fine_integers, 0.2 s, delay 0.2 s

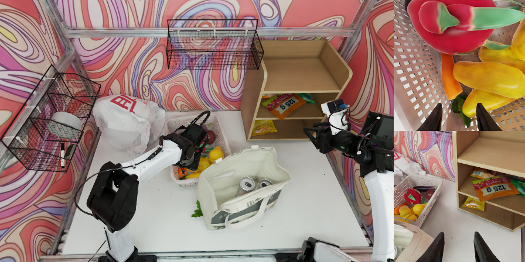R 322 -303 338, 82 38 -43, 42 -91 -1, 34. L 347 103 108, 36 2 -93, -24 -97 -11, 40. Camera -131 63 872, 65 0 -76, -1 -100 -1
32206,-30337,33847,-24164,-5221,-15245,3362,34747,10270,10794,-30009,3908,-5634,3995

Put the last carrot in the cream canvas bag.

32230,-30347,33854,-24163,-5218,-15248,3398,35242,11042,8861,-28357,-1806,-4689,4082
